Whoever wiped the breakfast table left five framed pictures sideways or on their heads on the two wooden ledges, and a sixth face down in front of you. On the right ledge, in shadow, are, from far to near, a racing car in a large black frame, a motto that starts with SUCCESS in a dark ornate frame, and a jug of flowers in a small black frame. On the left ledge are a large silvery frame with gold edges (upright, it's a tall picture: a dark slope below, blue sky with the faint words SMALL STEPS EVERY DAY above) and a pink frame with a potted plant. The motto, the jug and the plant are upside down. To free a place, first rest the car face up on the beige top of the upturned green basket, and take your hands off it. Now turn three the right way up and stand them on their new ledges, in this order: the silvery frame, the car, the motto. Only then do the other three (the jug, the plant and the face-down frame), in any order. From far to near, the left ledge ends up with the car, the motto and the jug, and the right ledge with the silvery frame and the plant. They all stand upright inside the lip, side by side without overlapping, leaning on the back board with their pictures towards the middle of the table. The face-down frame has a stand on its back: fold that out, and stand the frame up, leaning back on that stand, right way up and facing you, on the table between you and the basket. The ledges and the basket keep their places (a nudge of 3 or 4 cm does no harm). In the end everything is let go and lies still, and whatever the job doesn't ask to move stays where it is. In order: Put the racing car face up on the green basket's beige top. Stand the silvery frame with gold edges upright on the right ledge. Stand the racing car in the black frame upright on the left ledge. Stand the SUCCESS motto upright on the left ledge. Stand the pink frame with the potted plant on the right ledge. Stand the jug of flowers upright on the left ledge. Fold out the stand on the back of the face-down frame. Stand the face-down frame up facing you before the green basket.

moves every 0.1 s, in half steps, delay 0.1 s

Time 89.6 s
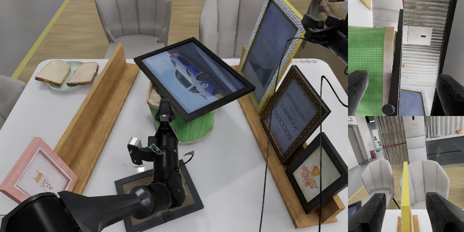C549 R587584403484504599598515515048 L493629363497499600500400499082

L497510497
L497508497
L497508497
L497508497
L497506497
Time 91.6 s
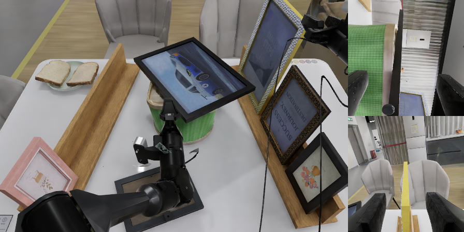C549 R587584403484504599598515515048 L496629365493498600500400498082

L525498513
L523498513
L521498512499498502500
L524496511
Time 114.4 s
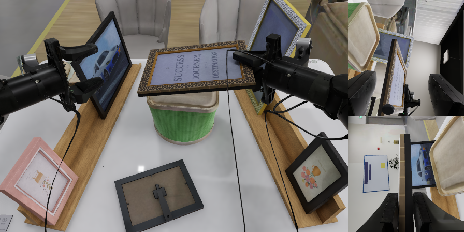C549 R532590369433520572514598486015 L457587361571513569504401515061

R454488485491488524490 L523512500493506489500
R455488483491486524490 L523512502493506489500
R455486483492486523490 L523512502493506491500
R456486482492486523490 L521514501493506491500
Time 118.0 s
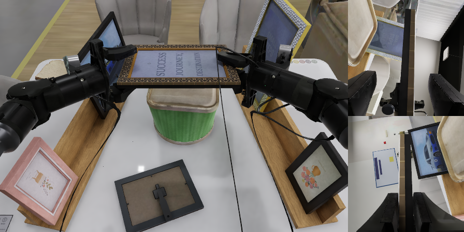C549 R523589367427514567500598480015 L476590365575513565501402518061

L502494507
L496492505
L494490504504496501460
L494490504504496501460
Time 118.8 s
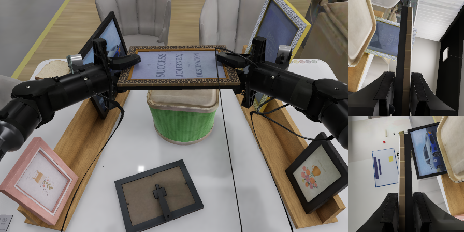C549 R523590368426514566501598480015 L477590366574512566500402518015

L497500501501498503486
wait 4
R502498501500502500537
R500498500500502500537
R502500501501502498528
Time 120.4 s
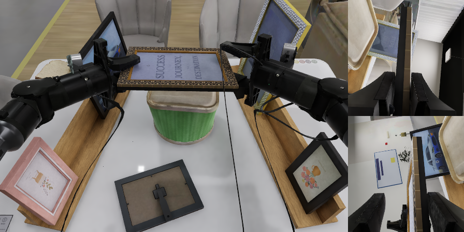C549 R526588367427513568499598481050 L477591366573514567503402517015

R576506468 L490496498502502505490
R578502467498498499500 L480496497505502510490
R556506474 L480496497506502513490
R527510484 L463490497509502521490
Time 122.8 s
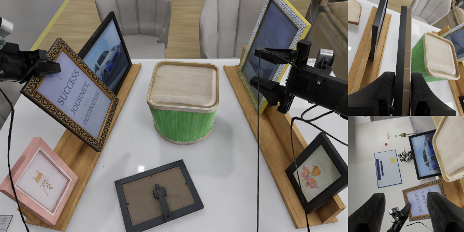C549 R541588362427513567499598480050 L427596367542564564589456485015

L466556545509502544490
L466554547510500538490
L463552544509500533490
L460542539512496526490
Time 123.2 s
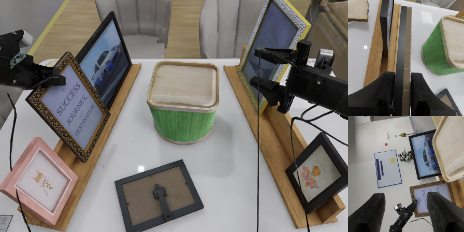C549 R541588362427513567499598480050 L425607370535572560594472479015

L462530535513494517490
L461522530514492514490
L459518530515492512490
L460516528516490510490
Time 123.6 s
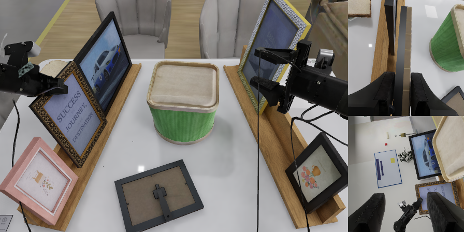C549 R541588362427513567499598480050 L423615371533575558594477477015

L460516528514490509490
L462516527514490509490
L468514524514490509490
L470506523514492509490
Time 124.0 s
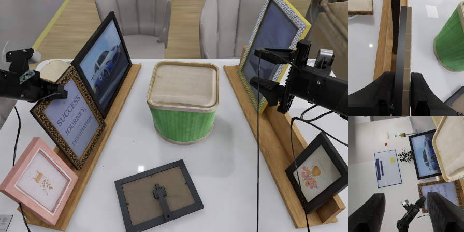C549 R541588362427513567499598480050 L421619372532575558595477477015

L471504521514492509490
L473502522514492509490
L473502520514490509490
L473502520512490509490
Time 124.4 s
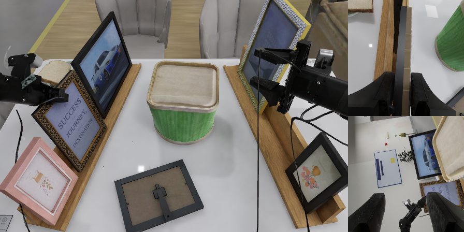C549 R541588362427513567499598480050 L421622372533575558594477477015

L473504520512490509490
L473500520512492509490
L474498518511492510490
L473496516511492510490
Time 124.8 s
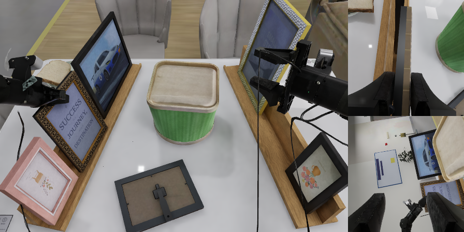C549 R541588362427513567499598480050 L421623373533574559594476477015

L475498516511492510490
L474498518511492510490
L475496516511492510490
L476496514509492510490
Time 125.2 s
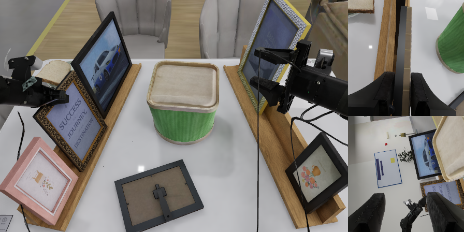C549 R541588362427513567499598480050 L420624373532573560595477478015

L481496512507494509490
L486496508504496506490
L492496504
L496496500
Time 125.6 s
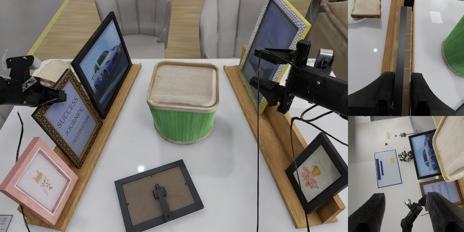C549 R541588362427513567499598480050 L418624374528572563596480479015

L497496501
L497496501
L497496501
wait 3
L497498501502500501536
L497498501502500501536
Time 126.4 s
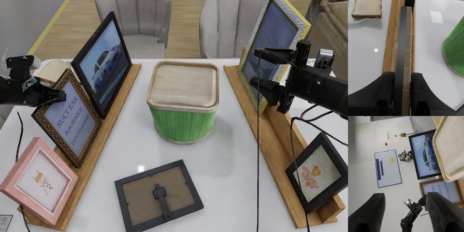C549 R541588362427513567499598480050 L418624375528572563596481480018

L498500499500500500528
L503504497498502499508
L506506496
L506508496
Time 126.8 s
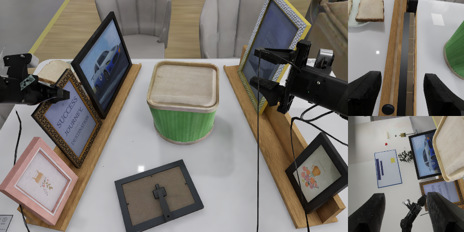C549 R541588362427513567499598480050 L417622375527571565596482480049

L506506496
L504498489494502498500
L501490481492502497500
L493466472494502498500
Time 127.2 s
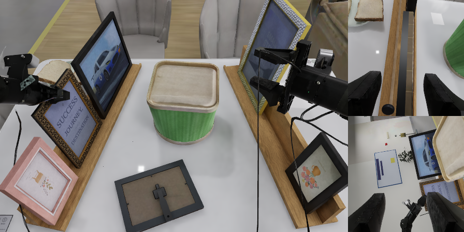C549 R541588362427513567499598480050 L417623375527572564596482479049

L485446465
L480432461
L480428461
L479450452497500497506
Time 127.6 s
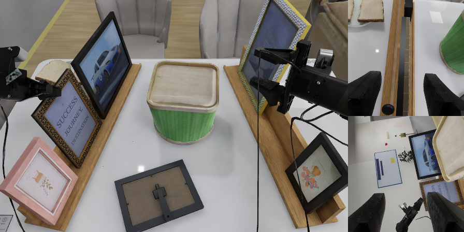C549 R541588362427513567499598480050 L415613370528572563596482478049

L478472443495500496506
L479500428496502494500
L484518422496502492500
L494522442496504492500
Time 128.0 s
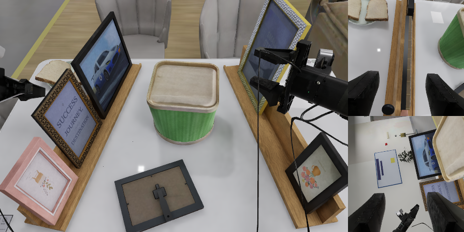C549 R541588362427513567499598480050 L410607360527573563596482479054

L495526443499502491500
L498530435499502491500
L498534435499500491500
L496536437501500492500
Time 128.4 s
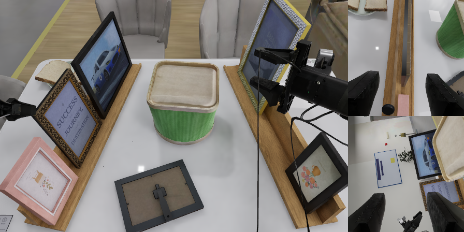C549 R541588362427513567499598480050 L409609348529572563596481478054

L495538443501498492500
L496540447502498490500
L498534465500500489500
L501532475500500489500
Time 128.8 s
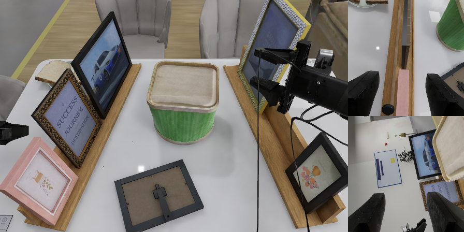C549 R541588362427513567499598480050 L408613336528571565596482479054

L501532479498500489500
L503532480498500489500
L504530484498500489500
L504528489496500488500
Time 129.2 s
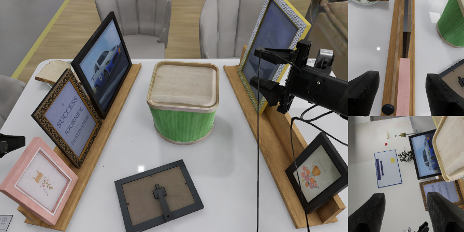C549 R541588362427513567499598480050 L407615331527570566596482479054

L505526491496500488500
L505528493497500486500
L505528491497500486500
L505528493497500486500
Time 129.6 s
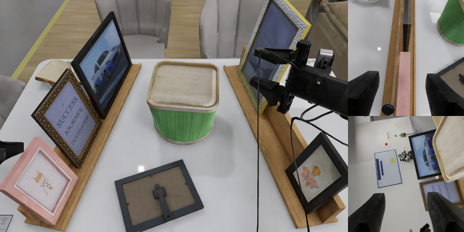C549 R541588362427513567499598480050 L407616328527570566596483479054

L507524498497500486500
L507522505495500485500
L506520507495500485500
L506520507495500485500
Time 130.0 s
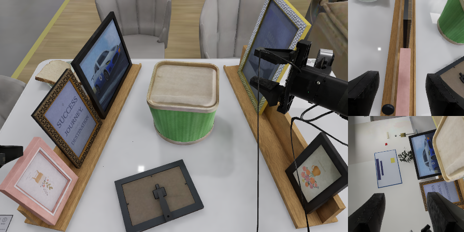C549 R541588362427513567499598480050 L407617327527569567596483479054

L505520508495502485500
L505520508495502485500
L506518507496502488500
L508514503497502490500
L507508498498502495500
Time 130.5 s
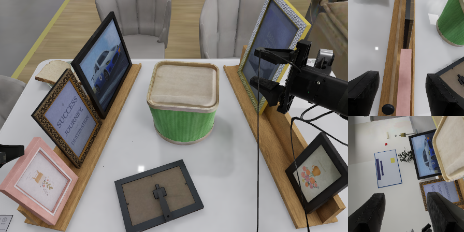C549 R541588362427513567499598480050 L407618328529569566596479480054

L505504498
L505502498
hold
hold
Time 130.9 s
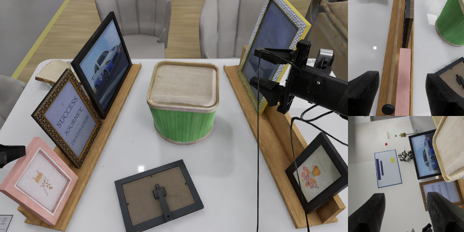C549 R541588362427513567499598480050 L407619328530569566595478480054

hold
L504516501
L506530502501502503500
L508544501
L507544505
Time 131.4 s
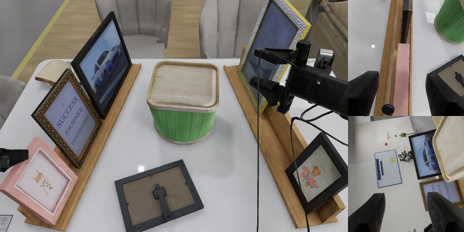C549 R541588362427513567499598480050 L408622327532569565595476479054

L504538506
L504530506
L504526506
L502522505
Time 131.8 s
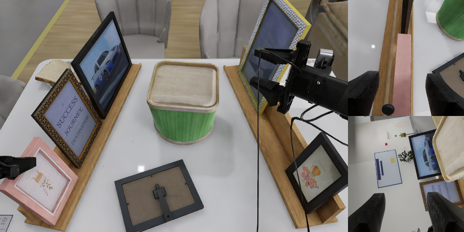C549 R541588362427513567499598480050 L410629327531569565595477479054

L502520505
L502516505500500500500
L503516503
L503516503
